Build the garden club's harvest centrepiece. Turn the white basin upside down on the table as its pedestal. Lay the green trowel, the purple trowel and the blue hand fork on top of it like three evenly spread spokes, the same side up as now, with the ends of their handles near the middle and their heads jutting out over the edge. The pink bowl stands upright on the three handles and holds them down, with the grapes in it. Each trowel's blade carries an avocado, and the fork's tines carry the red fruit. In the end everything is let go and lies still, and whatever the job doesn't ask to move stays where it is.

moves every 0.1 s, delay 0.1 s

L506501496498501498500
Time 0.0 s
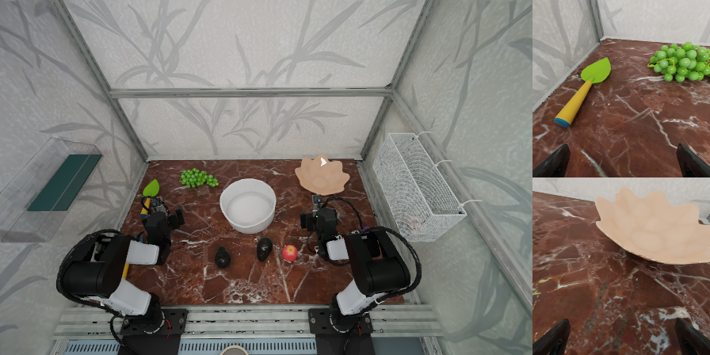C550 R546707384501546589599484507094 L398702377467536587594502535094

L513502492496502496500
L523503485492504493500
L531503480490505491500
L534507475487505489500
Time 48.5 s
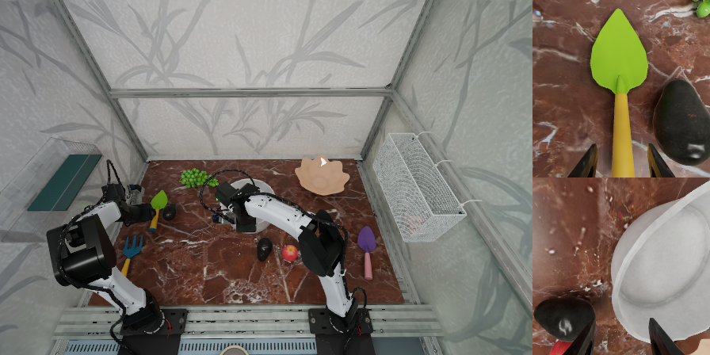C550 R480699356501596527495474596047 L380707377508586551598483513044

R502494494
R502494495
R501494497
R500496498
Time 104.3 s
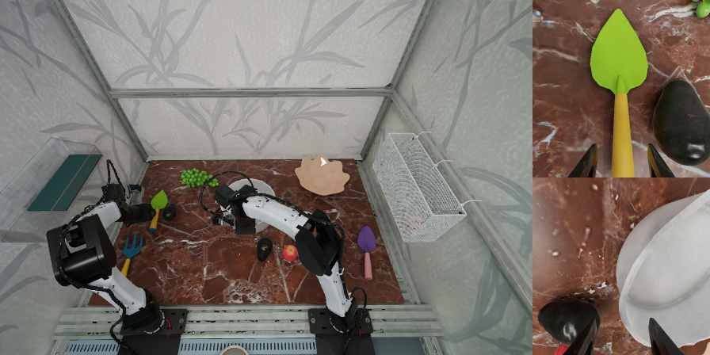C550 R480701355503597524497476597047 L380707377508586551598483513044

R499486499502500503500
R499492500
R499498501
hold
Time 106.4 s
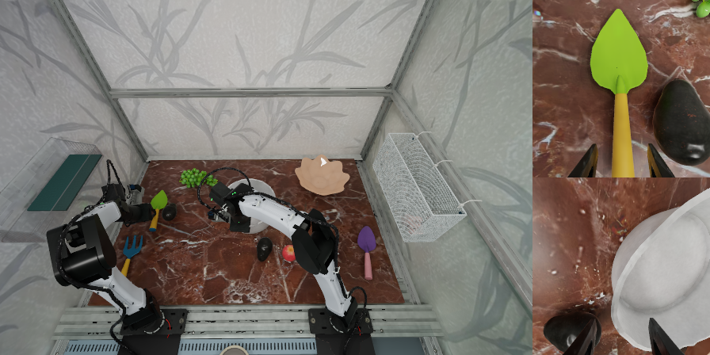C550 R475701357500597526507474596047 L380707377508586551598483513044

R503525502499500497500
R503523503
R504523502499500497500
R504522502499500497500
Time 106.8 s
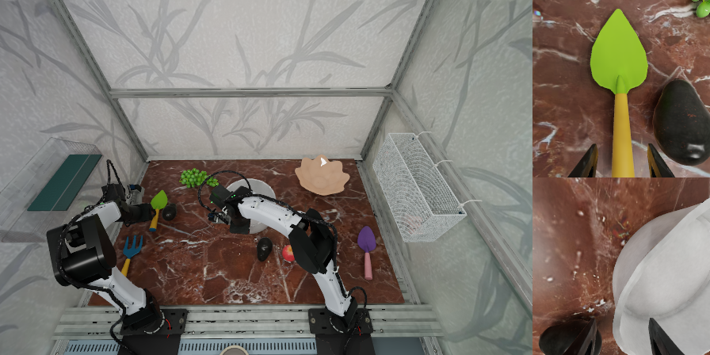C550 R474704357500597526507474596047 L380707377508586551598483513044

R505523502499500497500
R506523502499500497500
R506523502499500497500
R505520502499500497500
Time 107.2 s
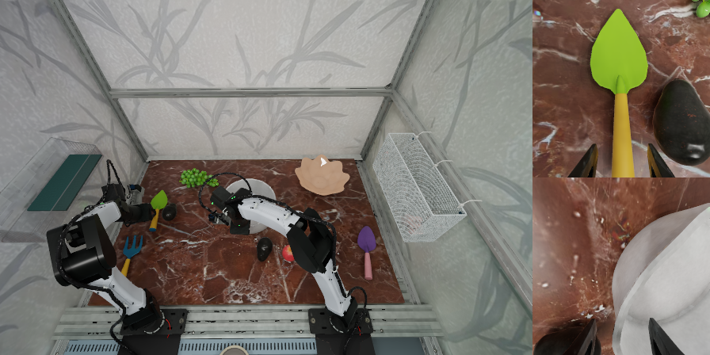C550 R474707358500597526508474596047 L380707377508586551598483513044

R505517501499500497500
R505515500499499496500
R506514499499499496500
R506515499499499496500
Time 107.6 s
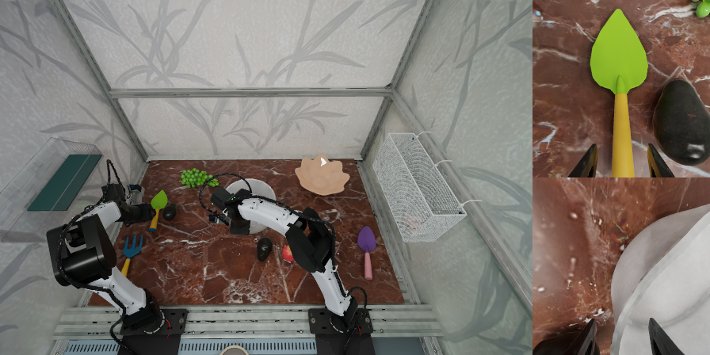C550 R474708359500596526508474596047 L380707377508586551598483513044

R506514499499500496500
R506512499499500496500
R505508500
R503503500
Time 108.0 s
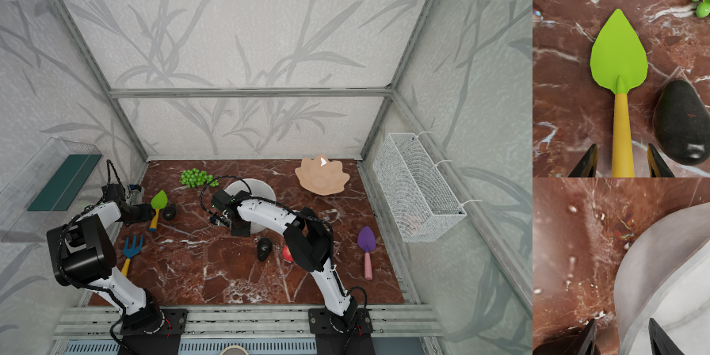C550 R475712358502597525507475596047 L380707377508586551598483513044

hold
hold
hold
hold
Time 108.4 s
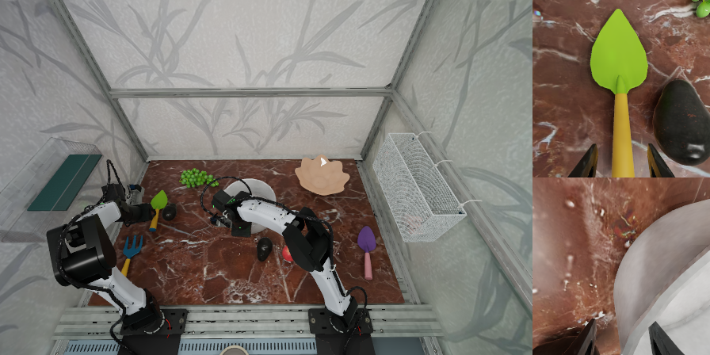C550 R475712358503597525507474596047 L380707377508586551598483513044

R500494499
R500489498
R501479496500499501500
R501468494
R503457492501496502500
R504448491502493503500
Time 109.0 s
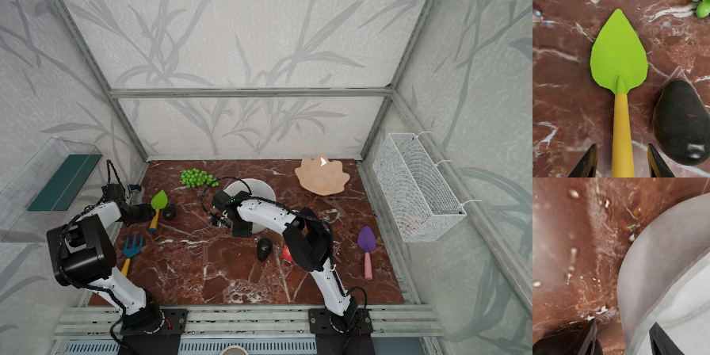C550 R477711357506597524506476597047 L380707377508586551598483513044

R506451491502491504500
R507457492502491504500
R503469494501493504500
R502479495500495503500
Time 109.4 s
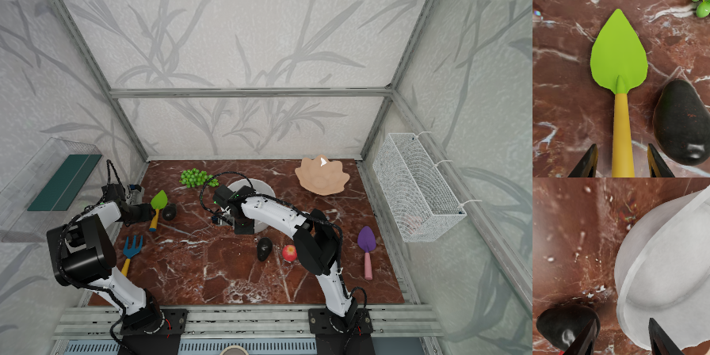C550 R479702356503597526500474597047 L380707377508586551598483513044

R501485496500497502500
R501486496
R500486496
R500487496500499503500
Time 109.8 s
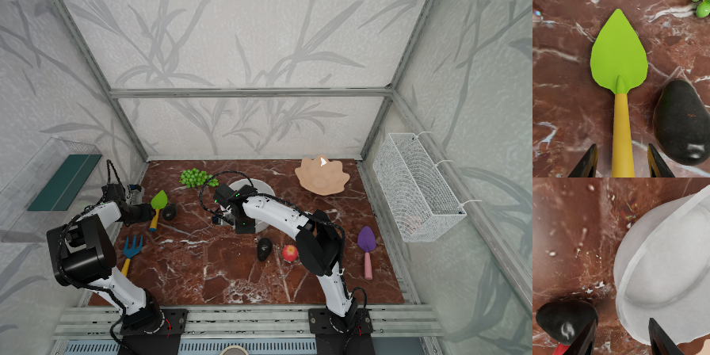C550 R479701355503597526497474597047 L380707377508586551598483513044

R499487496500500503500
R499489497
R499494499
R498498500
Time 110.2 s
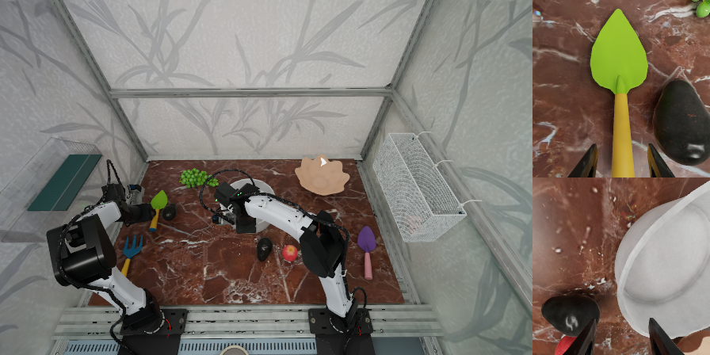C550 R480698354501597526497475597047 L380707377508586551598483513044

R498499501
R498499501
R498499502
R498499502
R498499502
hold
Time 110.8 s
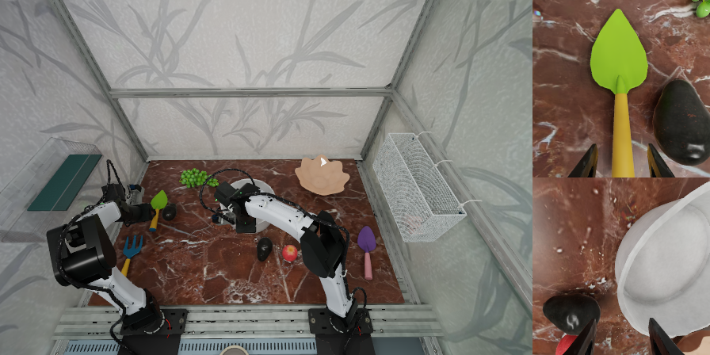C550 R480697354500597526497474597047 L380707377508586551598483513044

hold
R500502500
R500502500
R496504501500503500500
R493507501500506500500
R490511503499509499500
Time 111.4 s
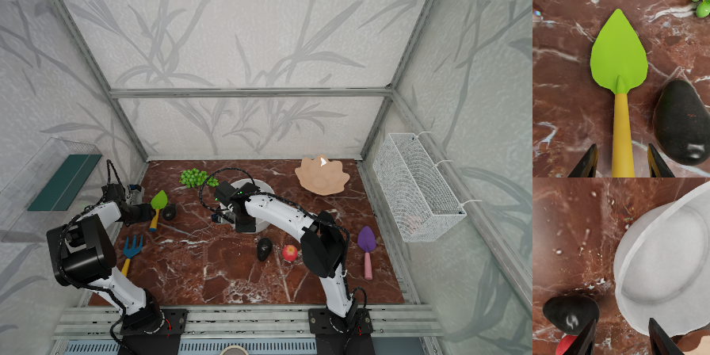C550 R479696355500596526498474596047 L380707377508586551598483513044

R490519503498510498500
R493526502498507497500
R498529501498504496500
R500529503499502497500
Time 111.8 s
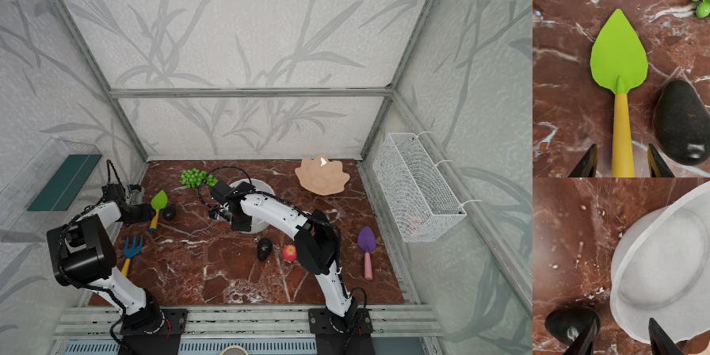C550 R476698357500597526507474596047 L380707377508586551598483513044

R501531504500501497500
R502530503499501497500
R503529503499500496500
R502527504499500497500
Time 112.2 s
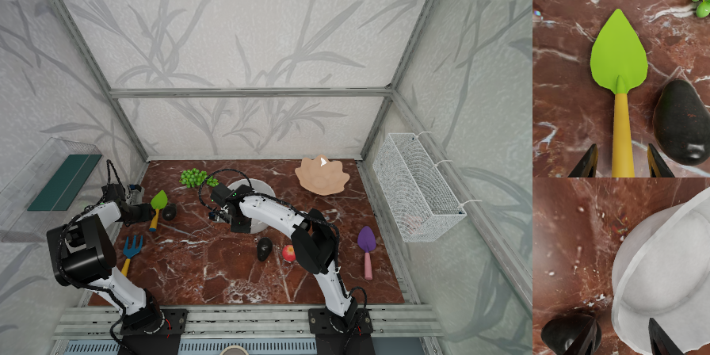C550 R475702357500597526508474596047 L380707377508586551598483513044

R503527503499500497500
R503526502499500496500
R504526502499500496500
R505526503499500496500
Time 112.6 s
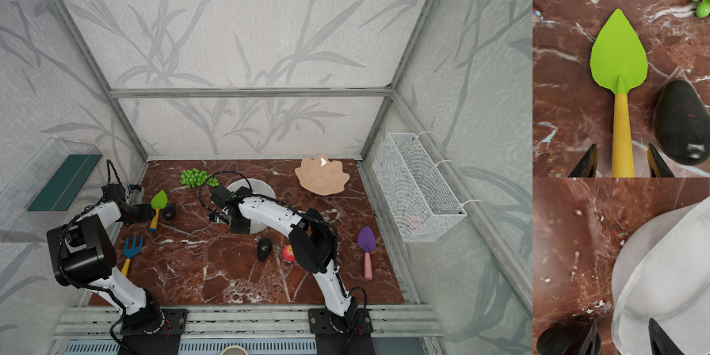C550 R474705358500597526508474596047 L380707377508586551598483513044

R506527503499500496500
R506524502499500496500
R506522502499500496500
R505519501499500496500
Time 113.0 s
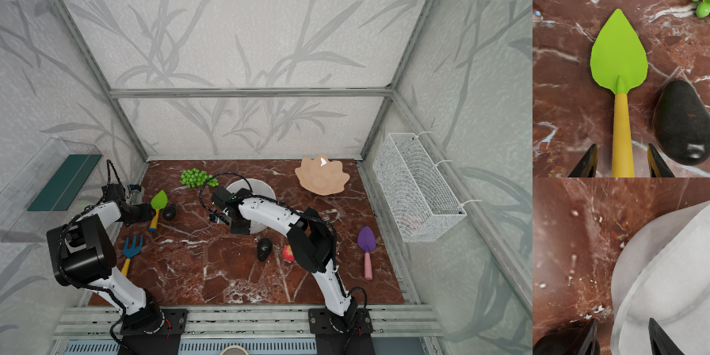C550 R474707358500597526508474596047 L380707377508586551598483513044

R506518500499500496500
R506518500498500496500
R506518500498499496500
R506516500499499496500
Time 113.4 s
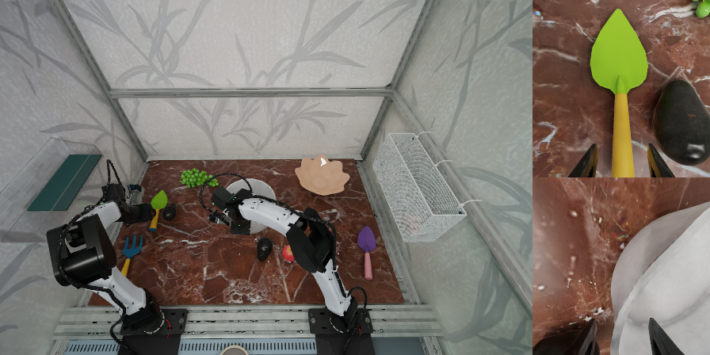C550 R474709358500597526508474596047 L380707377508586551598483513044

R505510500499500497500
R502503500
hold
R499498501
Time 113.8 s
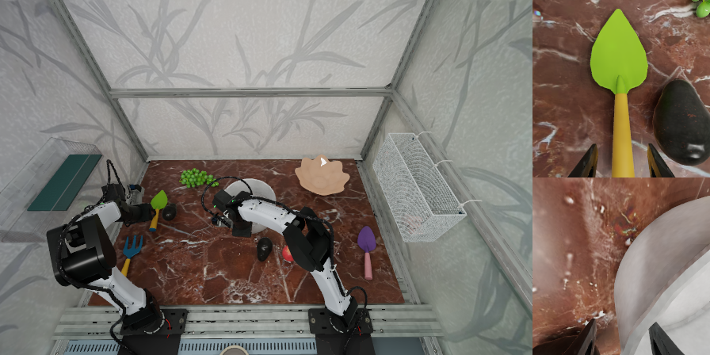C550 R476713358503597525507475597047 L380707377508586551598483513044

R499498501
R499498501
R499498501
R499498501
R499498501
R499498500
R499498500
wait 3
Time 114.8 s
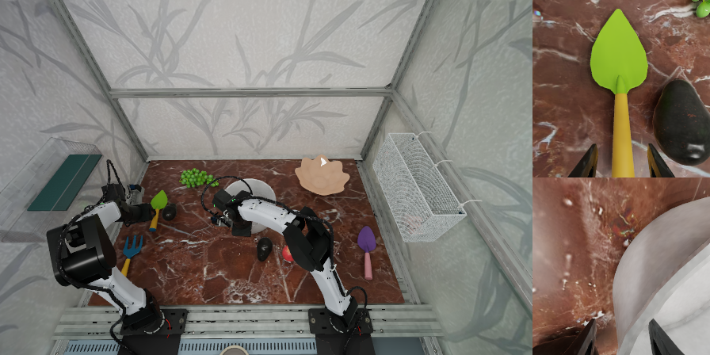C550 R476712359503597525507475597047 L380707377508586551598483513044

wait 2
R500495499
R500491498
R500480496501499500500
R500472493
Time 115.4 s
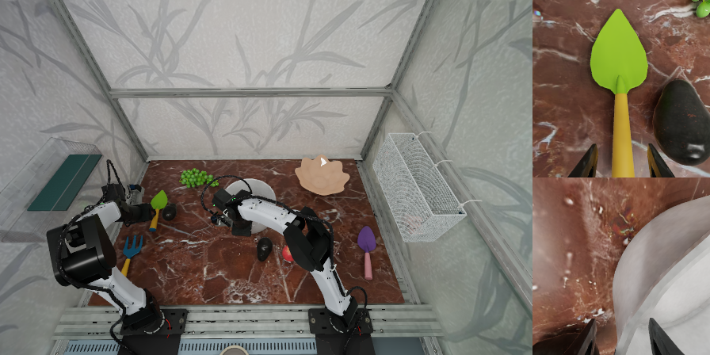C550 R476711358503597525507475597047 L380707377508586551598483513044

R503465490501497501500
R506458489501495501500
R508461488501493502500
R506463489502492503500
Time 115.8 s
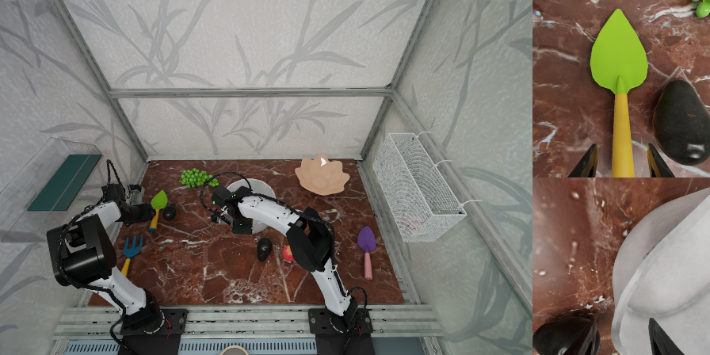C550 R477706357505597524505476597047 L380707377508586551598483513044

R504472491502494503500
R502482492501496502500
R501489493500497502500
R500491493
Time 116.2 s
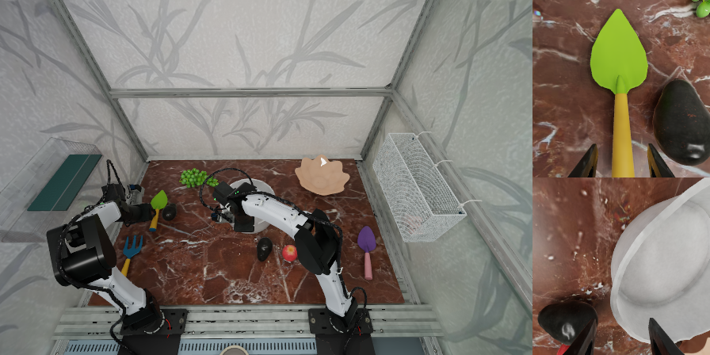C550 R479700356503597525501475597047 L380707377508586551598483513044

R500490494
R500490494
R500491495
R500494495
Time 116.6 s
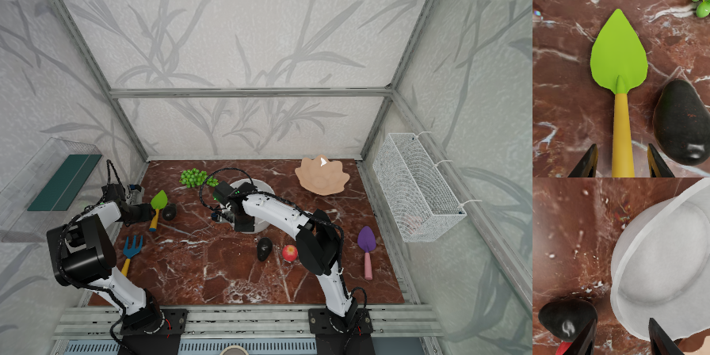C550 R479698356502597526501474597047 L380707377508586551598483513044

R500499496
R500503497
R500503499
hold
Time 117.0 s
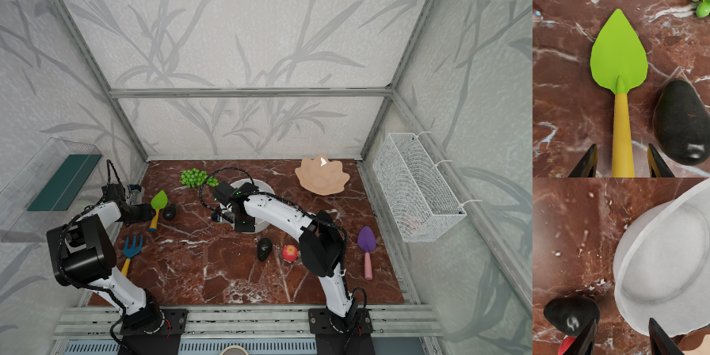C550 R479697355501597526500474597047 L380707377508586551598483513044

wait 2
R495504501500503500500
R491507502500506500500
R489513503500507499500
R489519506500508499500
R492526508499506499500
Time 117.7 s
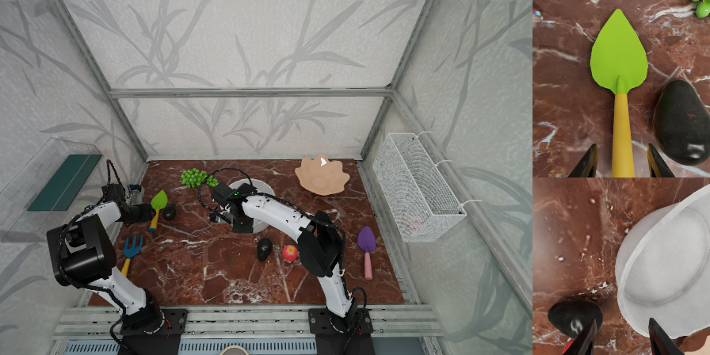C550 R477698354501597525502475597047 L380707377508586551598483513044

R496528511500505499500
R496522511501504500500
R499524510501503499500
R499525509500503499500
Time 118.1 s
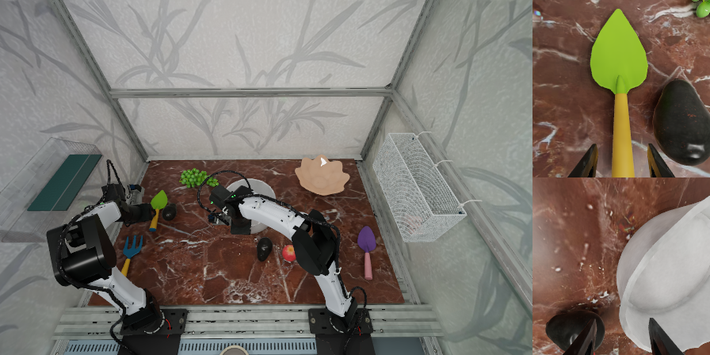C550 R475702355501597525505475597047 L380707377508586551598483513044

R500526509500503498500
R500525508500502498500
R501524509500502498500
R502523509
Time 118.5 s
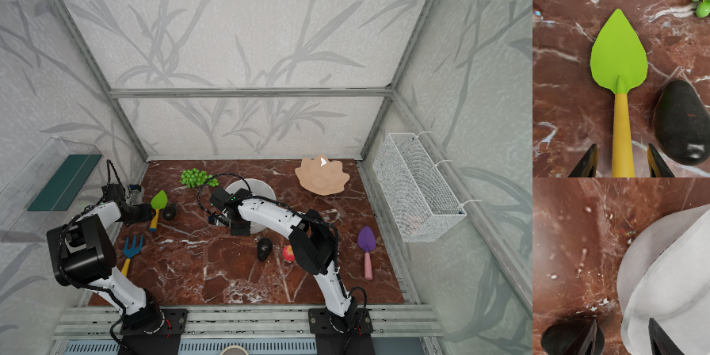C550 R474705355501597525505475597047 L380707377508586551598483513044

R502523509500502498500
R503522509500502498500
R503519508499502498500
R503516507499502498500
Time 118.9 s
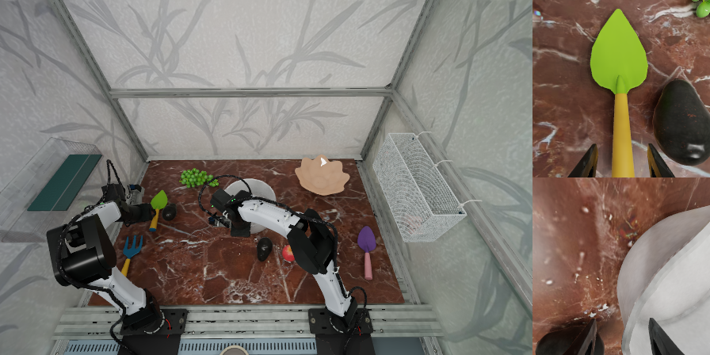C550 R474708356500597526505474596047 L380707377508586551598483513044

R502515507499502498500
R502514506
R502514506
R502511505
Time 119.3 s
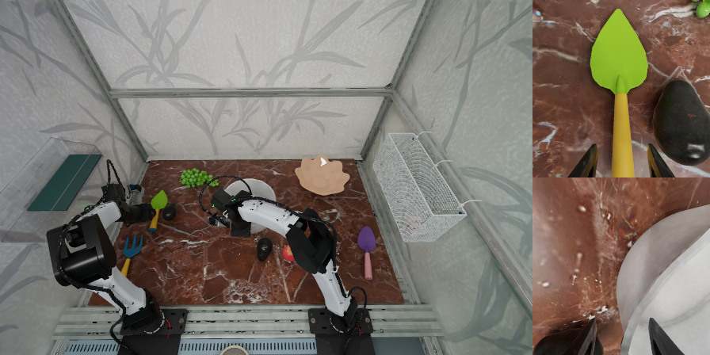C550 R475710357501597525506475597047 L380707377508586551598483513044

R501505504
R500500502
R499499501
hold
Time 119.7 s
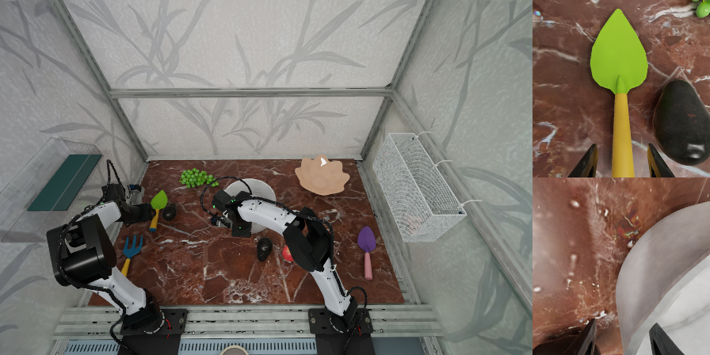C550 R475712358502597524506476597047 L380707377508586551598483513044

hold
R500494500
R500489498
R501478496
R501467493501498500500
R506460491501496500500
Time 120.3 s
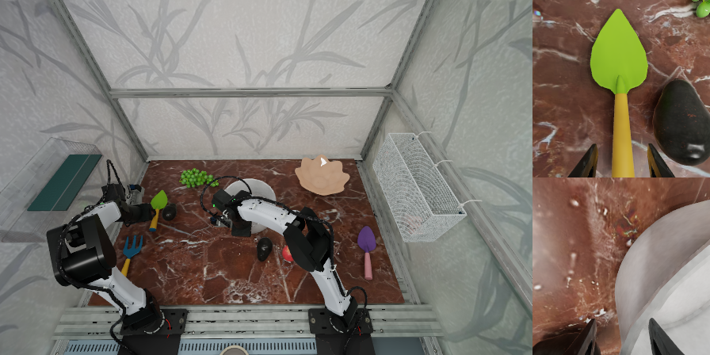C550 R475711358503597524506476597047 L380707377508586551598483513044

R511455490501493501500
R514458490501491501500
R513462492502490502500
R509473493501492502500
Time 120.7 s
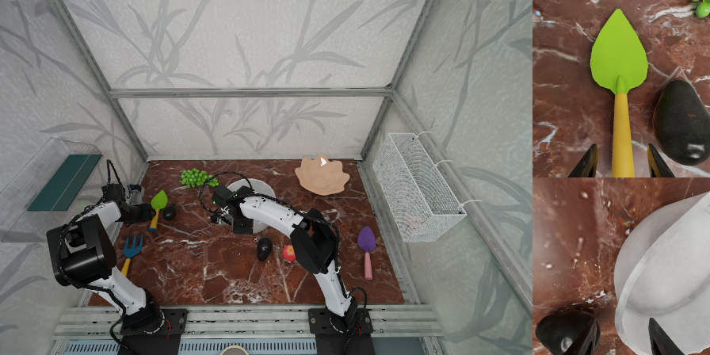C550 R478703356502597525501475597047 L380707377508586551598483513044

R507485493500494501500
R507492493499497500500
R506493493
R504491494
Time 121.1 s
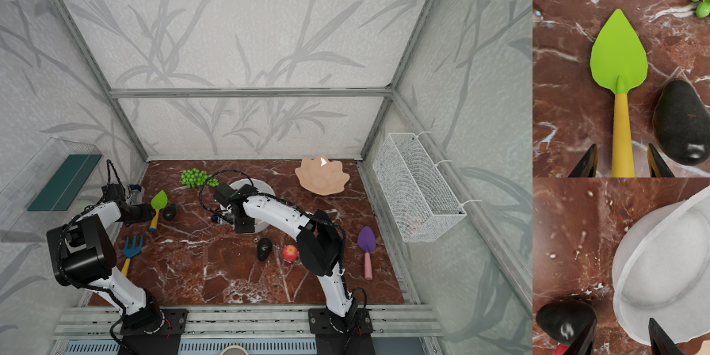C550 R479700356501596526497474596047 L380707377508586551598483513044

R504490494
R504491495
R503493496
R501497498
